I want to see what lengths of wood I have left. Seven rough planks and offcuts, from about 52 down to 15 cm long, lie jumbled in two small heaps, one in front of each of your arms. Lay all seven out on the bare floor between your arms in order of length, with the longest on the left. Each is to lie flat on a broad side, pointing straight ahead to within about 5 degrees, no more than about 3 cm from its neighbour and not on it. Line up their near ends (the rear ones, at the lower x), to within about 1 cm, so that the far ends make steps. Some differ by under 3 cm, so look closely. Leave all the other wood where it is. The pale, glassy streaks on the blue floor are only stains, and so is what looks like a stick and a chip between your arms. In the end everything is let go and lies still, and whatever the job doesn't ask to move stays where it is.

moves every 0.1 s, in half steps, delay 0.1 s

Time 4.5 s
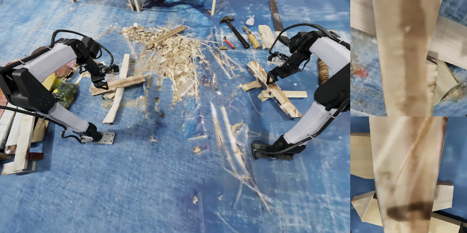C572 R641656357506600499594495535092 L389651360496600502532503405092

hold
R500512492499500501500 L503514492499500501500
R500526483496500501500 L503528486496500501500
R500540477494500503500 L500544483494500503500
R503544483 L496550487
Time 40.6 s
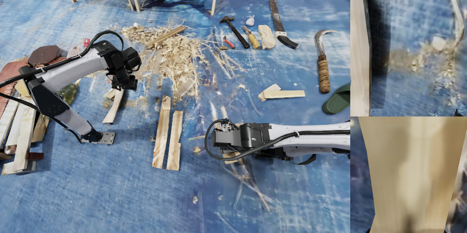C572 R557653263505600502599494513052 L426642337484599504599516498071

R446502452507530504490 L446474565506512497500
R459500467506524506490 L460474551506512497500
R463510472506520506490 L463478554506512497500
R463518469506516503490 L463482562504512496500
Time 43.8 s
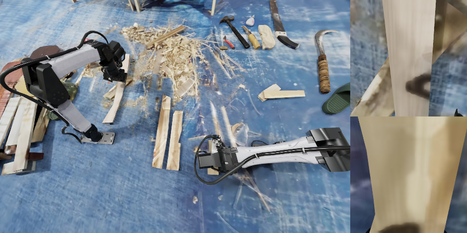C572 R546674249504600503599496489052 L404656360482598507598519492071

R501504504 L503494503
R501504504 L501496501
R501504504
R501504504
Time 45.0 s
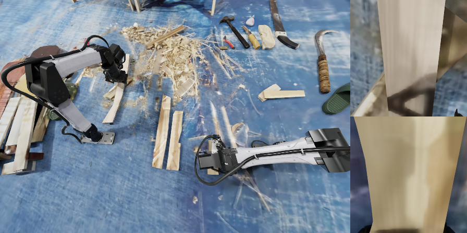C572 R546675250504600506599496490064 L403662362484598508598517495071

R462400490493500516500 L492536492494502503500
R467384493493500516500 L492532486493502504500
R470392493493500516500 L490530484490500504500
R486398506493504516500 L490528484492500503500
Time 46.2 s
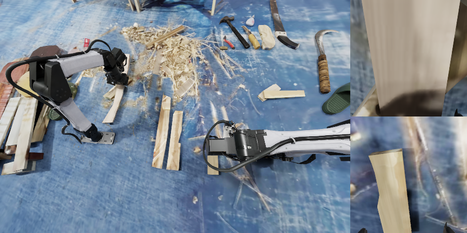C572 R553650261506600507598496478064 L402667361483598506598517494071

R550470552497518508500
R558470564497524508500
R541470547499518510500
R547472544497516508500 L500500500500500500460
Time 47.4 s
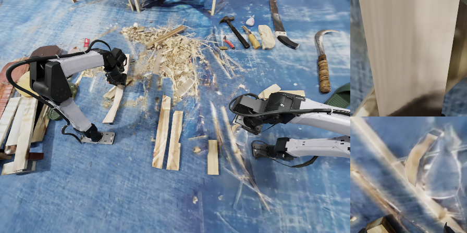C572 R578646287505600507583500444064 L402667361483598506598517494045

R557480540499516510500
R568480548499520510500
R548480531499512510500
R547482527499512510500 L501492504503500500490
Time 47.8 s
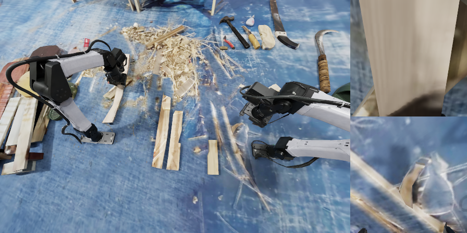C572 R586646294505600508576501435064 L402667361483598506598517494045

R554482531499514510500 L501482507
R565482540500520511500 L503476511504500499490
R544482527501512513500 L504474513507500499490
R542482525501510513500 L507458518508500497490
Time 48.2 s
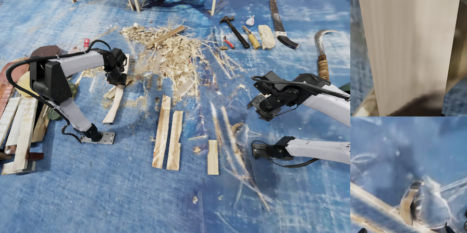C572 R596645302506600508567502426064 L402667361483598506598517494045

R550482530500514514500 L508440523510500496490
R559482540501518516500 L511426528514500494490
R538482530503512514500 L513432533517500494490
R537482534504510516500 L507434518513500496490
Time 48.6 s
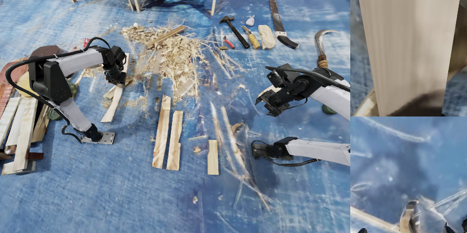C572 R608645307506600506557501418064 L402664361483598505598518494045

R542480542506514517500 L501432507507500499490
R554478551506518517500 L499426501504500499490
R534474542508512517500 L503432511510500496490
R534474545510512516500 L506444517514500494490
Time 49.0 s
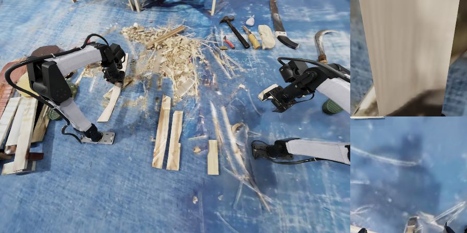C572 R617646311506600504548501412064 L401660359481598501598519493045

R544472549513514516500 L507450518514500494490
R558474558513520516500 L506452517514498494490
R540472545511512514500 L506452517514498494490
R541472544511512514500 L506454517514498494490
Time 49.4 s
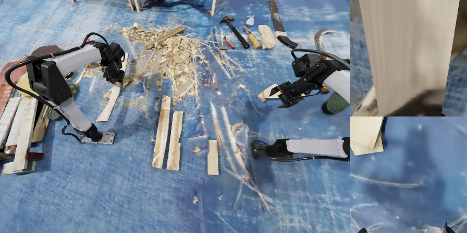C572 R628647317504600504536502407064 L401659359481598501598519493045

R550472549514516514500 L504458516514498494490
R564474555514522514500 L504470510510498496490
R545474545513514513500 L501486504
R547474544514514511500
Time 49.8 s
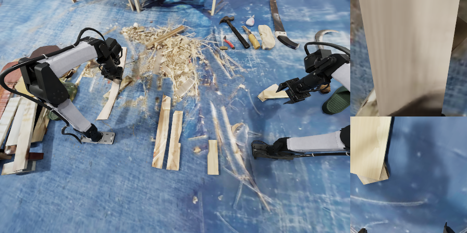C572 R638648322502600503525503403064 L402653362483598507598517494045

R555472547516518513500
R569474552516522513500
R550474544514516511500
R550476544516512510500
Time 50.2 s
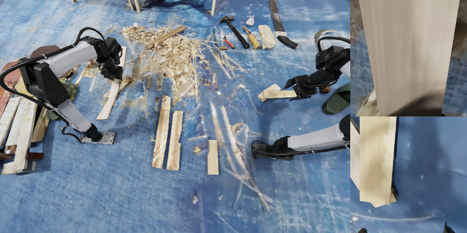C572 R648648327501600504513503401064 L402653362483598507598517494045

R559476545516512510500
R574478548516516510500
R575490547514512508500
R568498545514508508500
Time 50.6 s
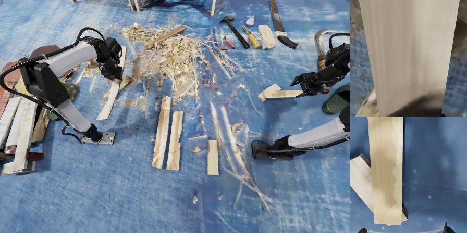C572 R658650331499600504504504400064 L402653362483598507598517494045

R554496540514504508500
R533504533516502507500
R518506530517500506500
R508510523514498506500
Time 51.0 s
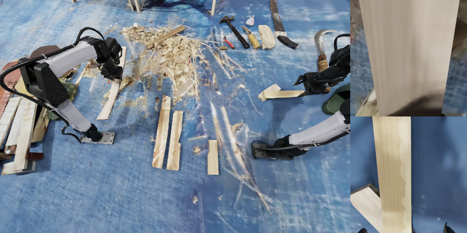C572 R667654336500600506500506400064 L402653362483598507598517494045

R500512508507498510500
R497514503504500510500
R497508506507500510500
R497506506508500508500
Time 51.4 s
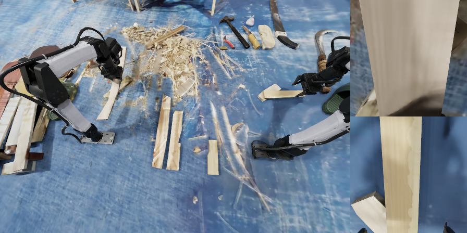C572 R668658337500600507500507400064 L402653362483598507598517494045

R497506506508500508500
R496504504507500510500
R496504504507500510500
R496504507507500510500
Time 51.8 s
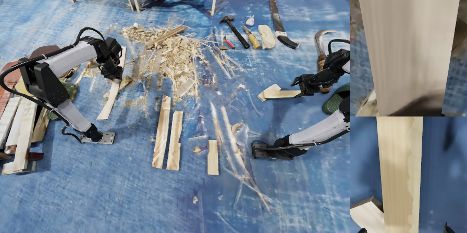C572 R668661337500600507500507400064 L402653362483598507598517494045

R496500507508500508500
R496496504508500508500
R496490504507500510500
R497488506508500508500
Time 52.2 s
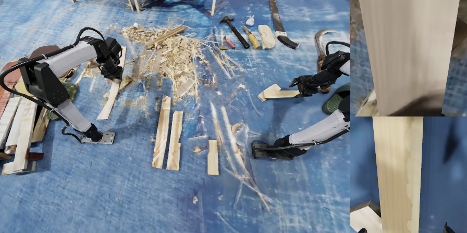C572 R668663337500600507500507400064 L402653362483598507598517494045

R496486507508500508500
R496486507508500508500
R497486506507500507500
R500486506506500506500
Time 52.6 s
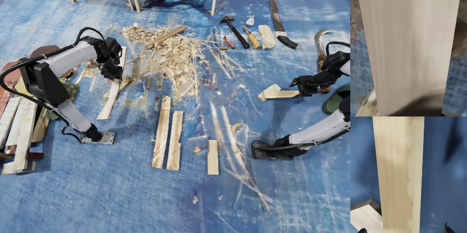C572 R667663337498600508500508400064 L402653362483598507598517494045

R500488506
R503488506
R504488507
R506488506
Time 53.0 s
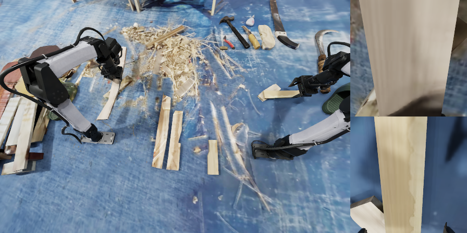C572 R667663338495599510500510401064 L402653362483598507598517494045

R504490504
R503496500
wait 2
R506508500499500499506 L517498492
R511520500497500500506 L535496482
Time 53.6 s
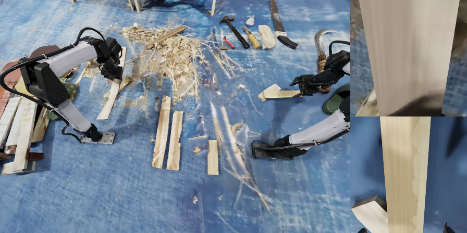C572 R667662338495599511500511401066 L402653362483598507598517494045

R508534497494500500500 L558494470
R503548497492500503500 L581490465501500496490
R496560496490498504500 L588488463501498493490
R494562494490498504500 L585488460501496493490
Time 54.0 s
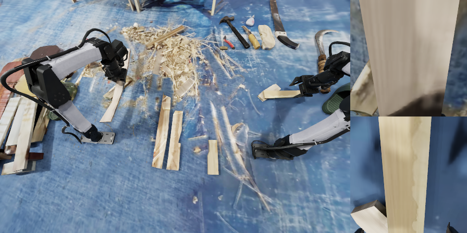C572 R668664339495599511499511401070 L410653357483598506598517493045

R493558493492498503500 L581492453500494492490
R490558490492498503500 L581494450500494492490
R487552487492498503500 L561494462500494492490
R489546489492498503500 L559494458500494492490
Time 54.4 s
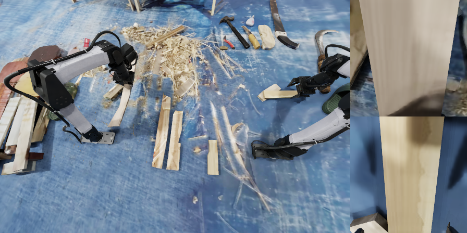C572 R669668340496599511500511401070 L421652351486599506599514493045

R492540492493500501500 L561494450500494492490
R492540494493500501500 L569492439500496492490
R489540492493500501500 L555492448499496493490
R489540489492500503500 L551492443500494492490
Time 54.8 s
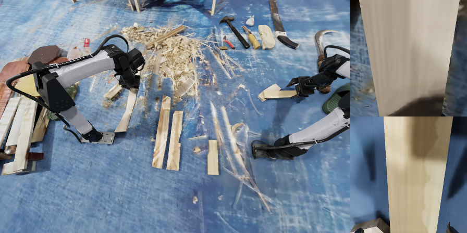C572 R670669341497599513500513401070 L432652343489599505599511494045

R487538484490500504500 L551492438500494492490
R487536484490500504500 L557492426500494492490
R487536484490500504500 L544492436497496492490
R487536484490500504500 L535494434499494490490
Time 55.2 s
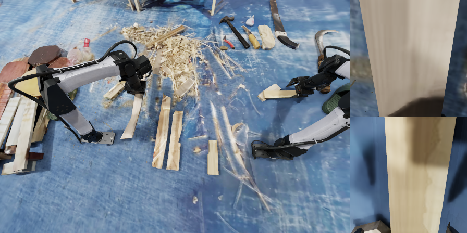C572 R670670341497599513500513401070 L440652334492600504600509495045

R490530487492500503500 L535494428499494490490
R496516493 L538494417499494490490
R499504499 L533490428500496489490
L527492428500496489490
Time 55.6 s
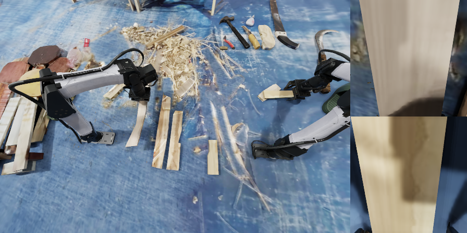C572 R669674340495599509500509400070 L447653324494600503600507496045

R500502500 L521496422500498492490
L521500414500500492490
L517514409499500493490
L510524414497498494490
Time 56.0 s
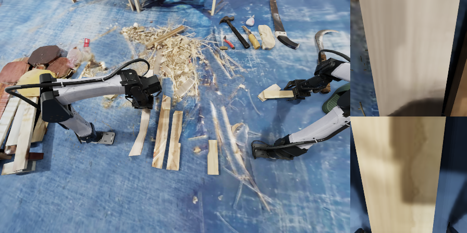C572 R669674339495599509499509400070 L452655313496600503600504495045

L501522431
R497500500500500500460 L494536449496494499490
R497502500500500500460 L489550463497492500490
R500500500500500500460 L489560475497492500490
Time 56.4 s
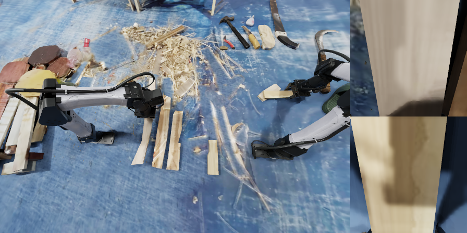C572 R669674339495599509499509400050 L454660304497600502600503496045

R499500499500500500460 L493562479499494499490
R499500499500500500460 L499556484
R499500499500500500460 L494554486499500501490
R501488504503500500490 L497542486499502501490
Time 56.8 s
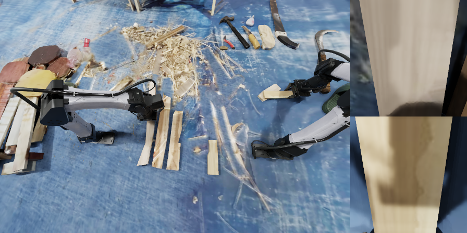C572 R669674340496599509499509400045 L455670303501600503600499500045

R504478507504500499490 L499532487499502499490
R507454513506500497490 L497522486
R510432518507500496490 L490516484
R513414524511500494490 L489514483
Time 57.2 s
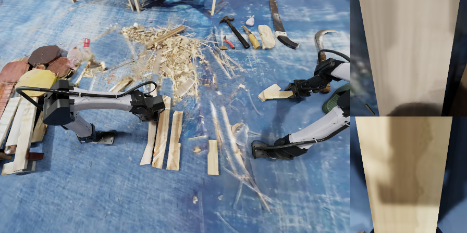C572 R668674339495600507499507400045 L456673303503600504600497501045

R517406531517500492490 L489514483
R516408527517500492490 L489512483
R514410525517500492490 L489512483
R514418525517500492490 L492510486
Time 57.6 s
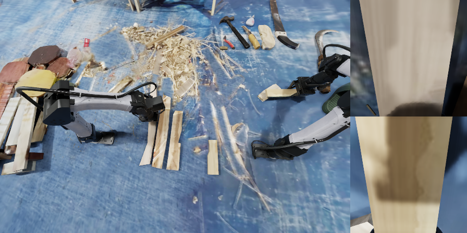C572 R669668339494600506499506400045 L456674303503600504600497501045

R511426520513500493490 L493508487
R507430516511500494490 L492508489
R507432513511500494490 L493508490
R506434511511500494490 L493508490
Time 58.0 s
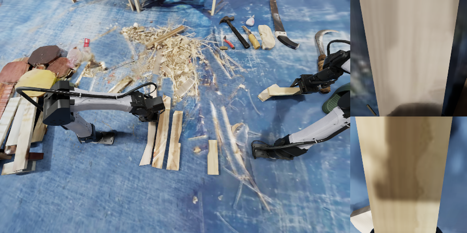C572 R669664339494600506499506400045 L456674303503600504600497501045

R506434511511500494490 L493508490
R507434513511500494490 L493508490
R508438517514500494490 L493508490
R510444518516500493490 L493508490
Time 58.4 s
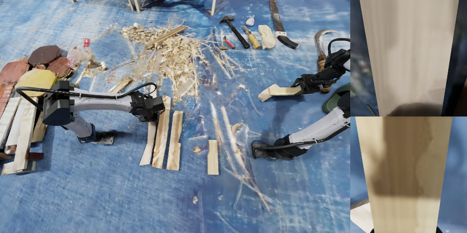C572 R668662338492600503499503400045 L456674303503600505600497500045

R510446518516500493490 L493508490
R508446517516500493490 L493508490
R508446517516500493490 L493508490
R508448517516500493490 L493508490
R507454516513500493490 L493508490
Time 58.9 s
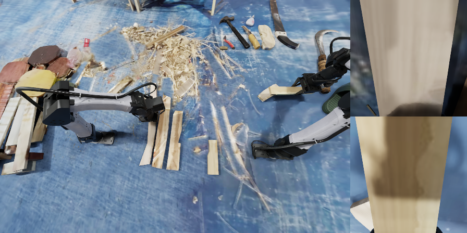C572 R668659338494600505499505400045 L456674303503600505600497500045

R504474510508500497490 L493508490
R500492503 L493508490
L493508490
R499504499 L493508490
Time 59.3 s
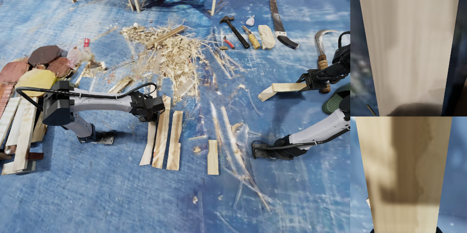C572 R669654340496599510500510401045 L456674303503600505600497500045

R500504500 L493508490
R500504500 L493508490
R501504499 L493508490
R500504500 L493508490
R500504500 L493508490
R500504500 L493508490
R500504500 L493508490
L493508490
R483502492 L492500489
R466502483 L492492486
R439500467497496500490 L492490483
R421494463499492499490 L496488482
R421490463503492497490 L496486482
R422494462501490496490 L497486489
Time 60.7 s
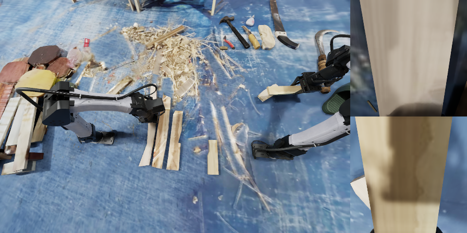C572 R662655336495600508502508400045 L456674302502600505600498500045

R424498458500486497490 L499488493
R421500458499484496490 L499488496
R445502467499488496490 L499488496
R445502467500486494490 L499492496
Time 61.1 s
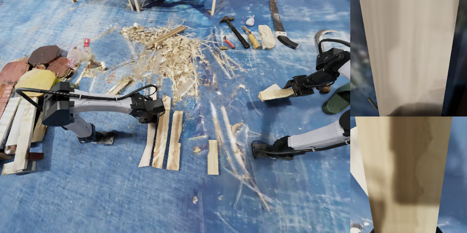C572 R647652330495599509511509401045 L455674301501600504600499500045

R441506463499484493490 L499496496
R426506455499478493490 L497498494
R450504467499486493490 L494498494
R452506466499486493490 L496500493
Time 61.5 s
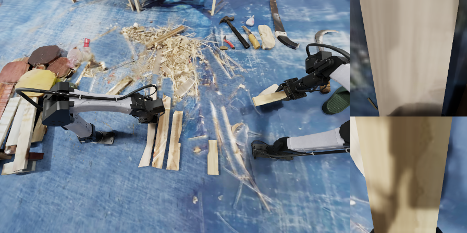C572 R637652326494599508521509403045 L455674301501600504600499500045

R446508460497484492490 L494504494
R429510452497478492490 L494506494
R452506463497486492490 L494506494
R456508462496488493490 L494506494
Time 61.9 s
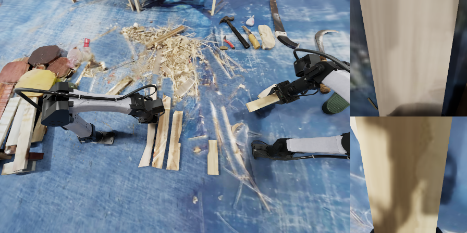C572 R625651321495599509533511406045 L455674301502600505600498500045

R450512456494486492490 L494506494
R435512449494480492490 L494506494
R455510460497486492490 L494506494
R458510460497488492490 L494506494
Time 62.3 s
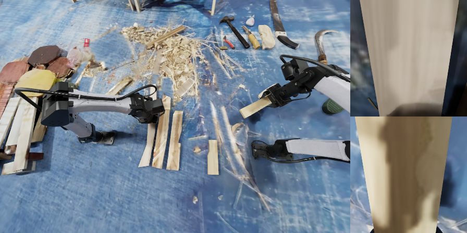C572 R614650317494599509544510411045 L455674301502600505600498500045

R452512458496486490490 L494506494
R439512451496482490490 L494506494
R462512462497490492490 L496506493
R462512462497490492490 L494506494
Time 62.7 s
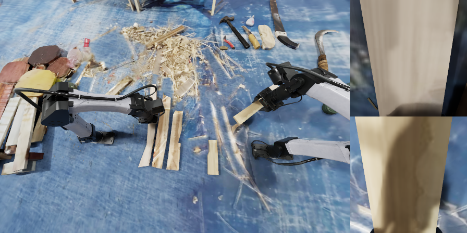C572 R603650312495600508554509416045 L455674301502600505600498500045

R455512460499488490490 L494506494
R439514453499482490490 L494506494
R463512466499490490490 L494506494
R463512469499490490490 L494506494
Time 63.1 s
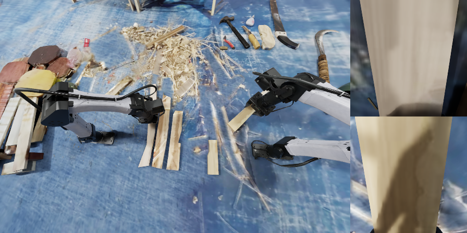C572 R594650307495600507562509422045 L455674301502600505600498500045

R455514466499486490490 L494506494
R439512462499482490490 L494506494
R456510476499488490490 L494506494
R452504483503490492490 L494506494
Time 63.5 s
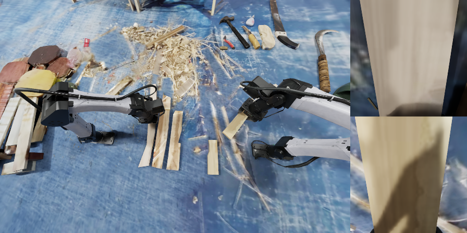C572 R584651300496600504571506430045 L455674301502600505600498500045

R445504479503486492490 L494506494
R431504473503482492490 L494506494
R452506483504488493490 L494506494
R452506483504488493490 L494506494
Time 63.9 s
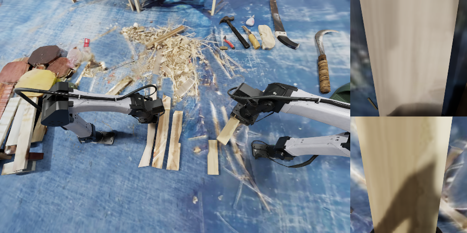C572 R573651295497600503578504438045 L455674301502600505600498500045

R443506480504484493490 L494506494
R428506473504480493490 L494506494
R450508482504486493490 L494506494
R452508480504486493490 L494506494
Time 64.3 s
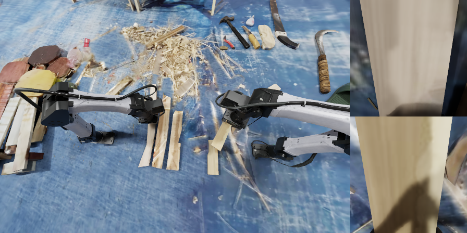C572 R564651291497600503584504445045 L455674301502600505600498500045

R443508477504484493490 L494506494
R428508470503478494490 L494506494
R449510480503484494490 L494506494
R449510480504484496490 L494506494
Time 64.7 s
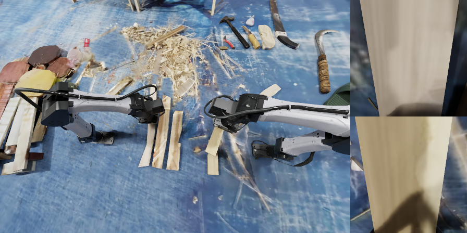C572 R552651286498600502589503455045 L455674301502600505600498500045

R441510475504482496490 L494506494
R425512467503476494490 L494506494
R449514477504482493490 L494506494
R448514479503482494490 L494506494
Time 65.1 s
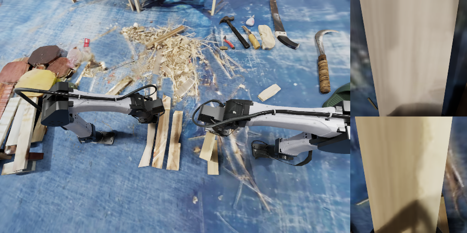C572 R543652282498600502593502463045 L455674301502600505600498500045

R441510475503480494490 L494506494
R425512467503474497490 L494506494
R448516473504478496490 L494506494
R449520475504482496490 L494506494
